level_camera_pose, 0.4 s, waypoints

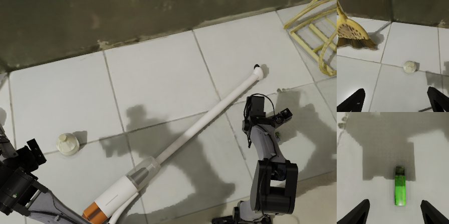R 358 1131 460, 51 82 25, 44 0 -90, 75. L -400 835 283, -35 67 65, 88 0 47, 92. Camera 1204, 0 90 43, 100 0 0
R589783365551582525544500410075 L400709321465567565588500547092

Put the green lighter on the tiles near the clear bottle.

R595801364551583523543498410074
